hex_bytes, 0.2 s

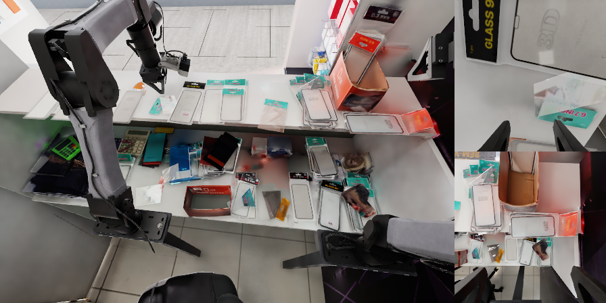R 386 248 312, 7 87 49, 99 -2 -12, 92. L -249 425 547, -1 100 3, 2 3 -100, 48. Camera 474, -5 84 53, 100 6 0

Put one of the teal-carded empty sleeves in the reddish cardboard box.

8008008008008008000007F980380180780F8097B2
